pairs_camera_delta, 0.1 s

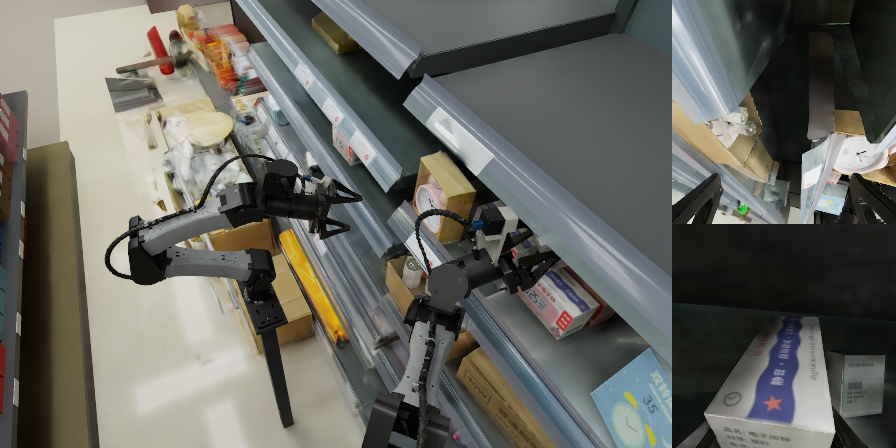R 336 25 701, 89 -41 -20, 15 68 -72, 60. L 34 -24 1003, 96 12 24, 25 -69 -68, 92. Camera 823, 0 -68 -73

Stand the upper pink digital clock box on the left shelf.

R: position x=-32 y=-13 z=+3 rotation rx=-3.2 ry=-2.7 rz=-11.7 grip=-24 | L: position x=+5 y=-3 z=-37 rotation rx=+0.9 ry=+4.6 rz=-4.1 grip=+1
